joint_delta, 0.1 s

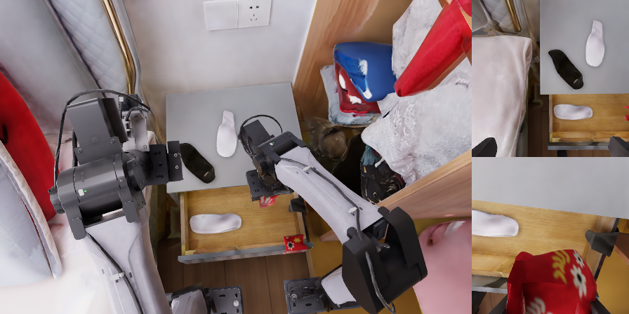R joints 25 94 69 -64 2 18, 259 -38 96, 1 -1 -100, 12 -99 1, 55. L joints 13 76 100 -83 7 12, 276 205 325, 50 1 -86, 0 -100 -1, 92. Camera 44 54 844, 39 -2 -92, -10 -99 -2

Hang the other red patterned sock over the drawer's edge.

R613354392469495660496
